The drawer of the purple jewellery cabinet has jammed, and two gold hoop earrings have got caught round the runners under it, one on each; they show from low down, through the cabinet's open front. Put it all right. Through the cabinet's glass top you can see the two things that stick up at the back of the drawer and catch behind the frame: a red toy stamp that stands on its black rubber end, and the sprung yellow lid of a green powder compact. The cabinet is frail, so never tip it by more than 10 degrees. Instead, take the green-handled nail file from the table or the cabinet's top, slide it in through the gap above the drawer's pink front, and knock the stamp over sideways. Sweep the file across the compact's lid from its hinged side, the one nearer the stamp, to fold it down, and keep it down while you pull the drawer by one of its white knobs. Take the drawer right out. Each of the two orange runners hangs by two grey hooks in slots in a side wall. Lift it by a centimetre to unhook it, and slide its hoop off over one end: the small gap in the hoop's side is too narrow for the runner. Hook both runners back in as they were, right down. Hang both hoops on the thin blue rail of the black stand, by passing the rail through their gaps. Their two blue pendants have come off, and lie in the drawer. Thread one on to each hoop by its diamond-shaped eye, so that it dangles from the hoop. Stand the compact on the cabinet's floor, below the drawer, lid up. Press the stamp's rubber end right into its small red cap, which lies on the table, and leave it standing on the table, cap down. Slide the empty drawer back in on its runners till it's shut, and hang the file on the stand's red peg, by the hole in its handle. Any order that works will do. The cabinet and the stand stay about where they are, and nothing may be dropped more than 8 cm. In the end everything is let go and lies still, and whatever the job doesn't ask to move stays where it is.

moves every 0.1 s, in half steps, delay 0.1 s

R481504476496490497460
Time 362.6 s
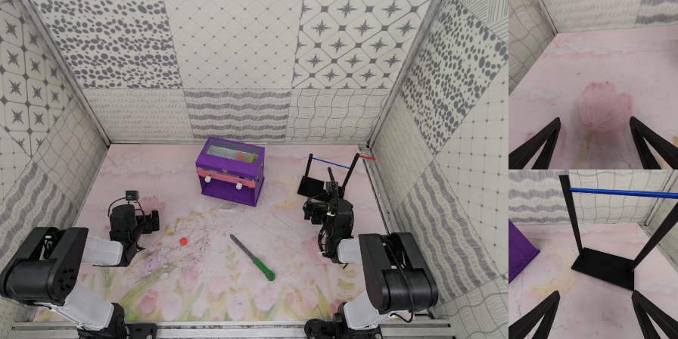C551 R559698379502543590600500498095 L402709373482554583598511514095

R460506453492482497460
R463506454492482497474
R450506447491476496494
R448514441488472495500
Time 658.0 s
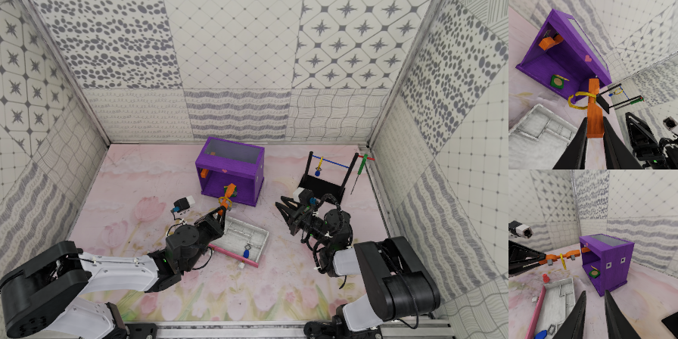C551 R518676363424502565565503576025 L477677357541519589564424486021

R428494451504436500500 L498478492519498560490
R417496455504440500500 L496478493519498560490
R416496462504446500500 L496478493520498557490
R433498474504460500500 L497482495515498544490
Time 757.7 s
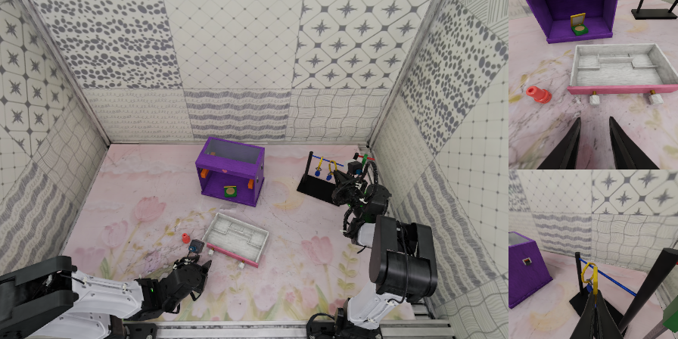C551 R567675392471510595596497529004 L462711331532558575592501460039

R508514507496506505496 L503494501
R508510507496506505496 L503494501
R508510507496504505496 L503494501
R505510506496504505496 L503494501
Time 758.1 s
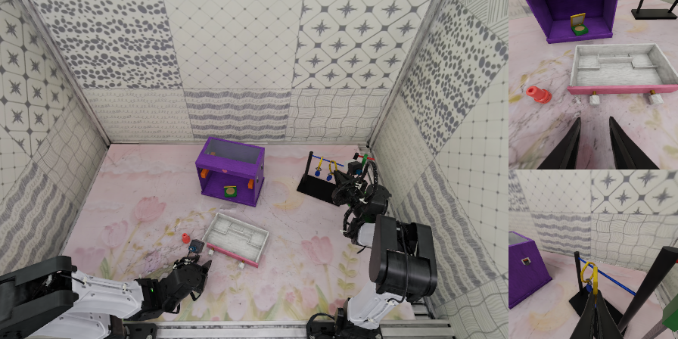C551 R567676392472510595596497529004 L462711331532558575592501460039

R505510506496504505496 L503494501
R505512506496504505496 L503496501
R505510506496504505496
R505510506496504505496
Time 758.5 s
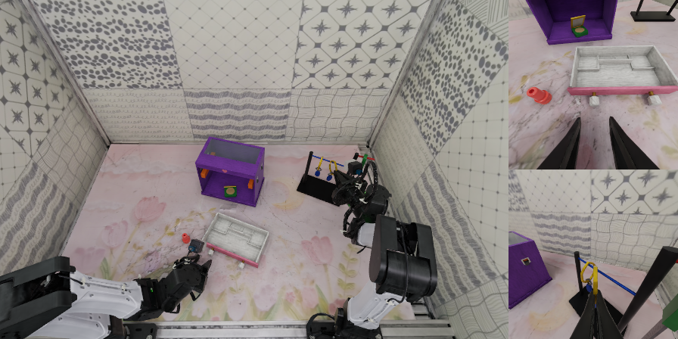C551 R567676392472510595596497529004 L463711332532558575592500460039

R505510506496504505496
R505510506496504505496
R505510506496504505496
R505510506496504505496
R505510504
R504508503
R501506502
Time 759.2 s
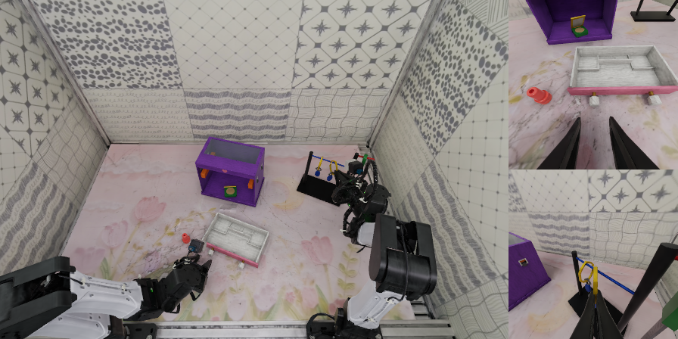C551 R568676393473511596596499527004 L463711332532558575592500460039

R501504502
hold
hold
hold
hold
R500504500
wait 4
R504502500499502498496
R510502502499506498496
R515502503501510497496
R518500504501512497496
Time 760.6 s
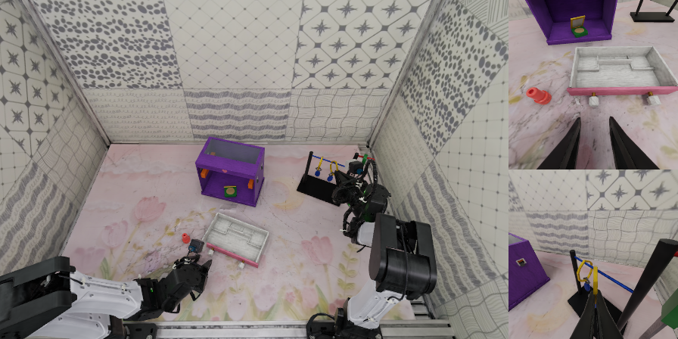C551 R569677393475512596597500526004 L463711332533557575592500460039

R513500503501508497496
R507498501
R503496501
hold
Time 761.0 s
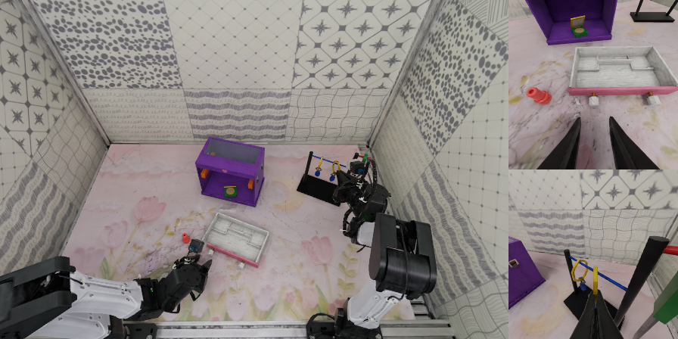C551 R571678393478512597598500522004 L463711332533557575592500460039

hold
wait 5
R505498502502504499496
R510498502502506499496
R515496503501510497496
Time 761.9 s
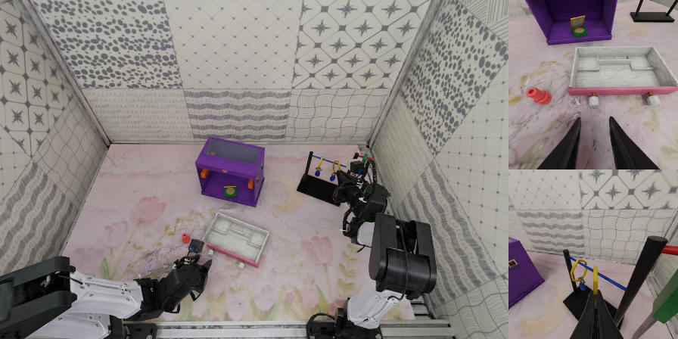C551 R571678393479513597598499521004 L463711332533557575592500460039

R519496502501512497496
R521496503501514497496
R523498502501514497496
R517498503501510497496
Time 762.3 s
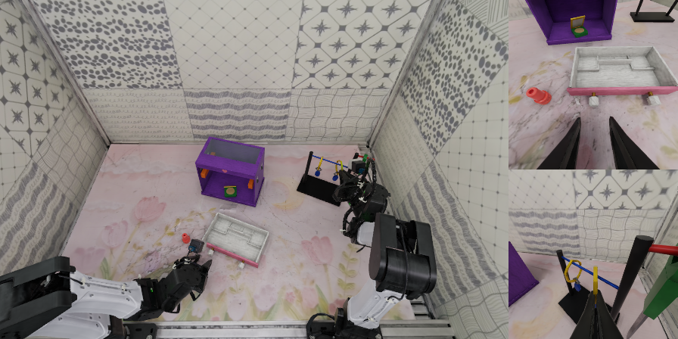C551 R573678394485513598599499516004 L463711332533557575592500460039

R512498501502506499496
R498502505503518501496
R490506512503528501496
R491506509503526501496
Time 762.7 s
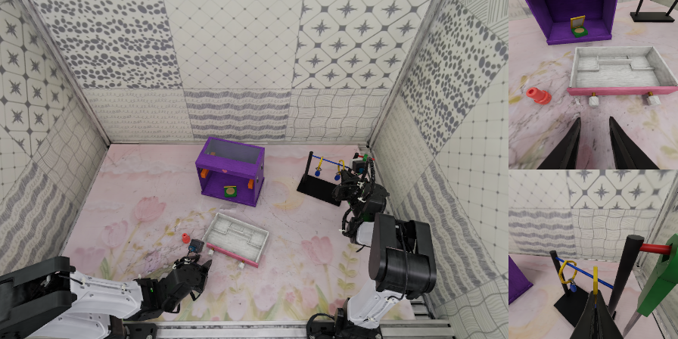C551 R573678395490513599599498510004 L463711332533557575592500460039

R501512506502530504496
R513514503502534504496
R513512500503530505496
R508512498502528504496
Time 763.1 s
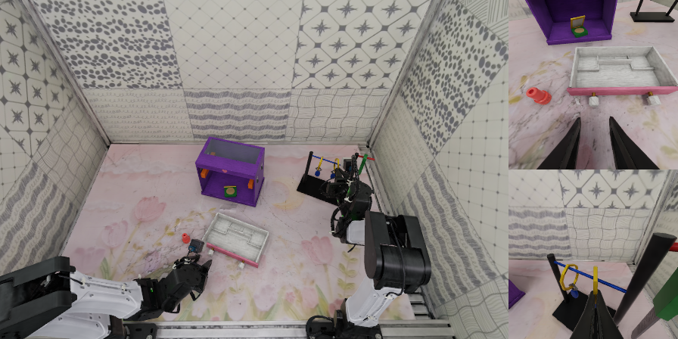C551 R570679397501513599600497499004 L463711332533558575592500460039

R512512496502528504496
R509510495502524504496
R507514496502524504496
R510514497504524503496
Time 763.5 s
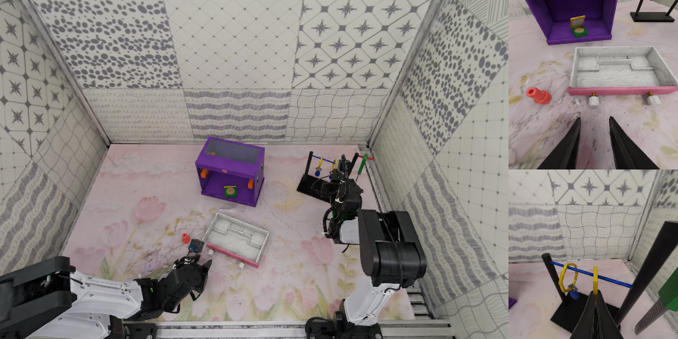C551 R569681397511513598599498489004 L463711332533558575592500460039

R508510498504522503496
R510504497504516503496
R512496496505512502496
R512496496504508503496
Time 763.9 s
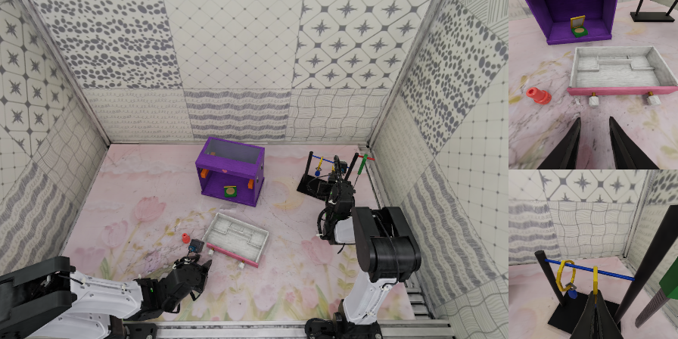C551 R569683397519514597598497481004 L463711332533558575592500460039

R508496498504504503496
R506496499
R504496498
R504496498
R504496498
R504496498
R504496498
R504496500
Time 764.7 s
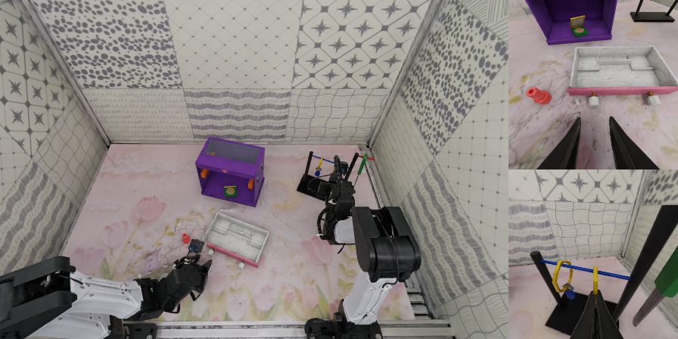C551 R570683397521513597598497479004 L463711332533558575592500460039

R504498498
hold
hold
R504502498
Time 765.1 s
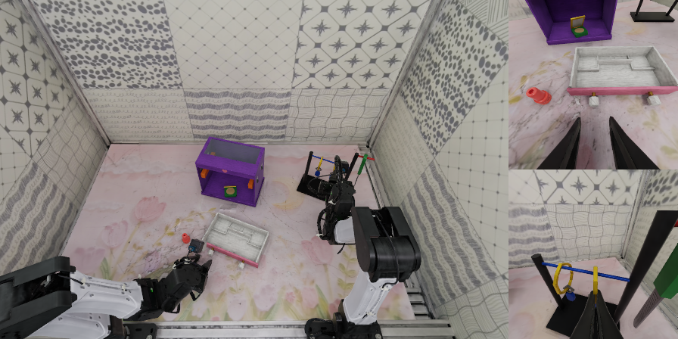C551 R570682397521512597598498479004 L463711332533558575592500460039

R504504498
R504504498
R504504498500502500522 L504508512
R504504498500502500522 L510518524
R504504498500502500517 L514522536
R504508498 L523516540504502495500
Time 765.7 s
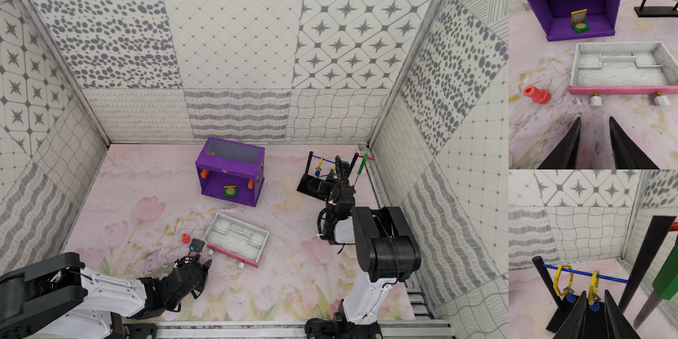C551 R570681398521511597598499479025 L462714333530560574592502461039

R502514499 L528504537507504492500
R501518497 L527500531507504492500
R499516480 L525496528507504492500
R494510462 L522496525505504493500
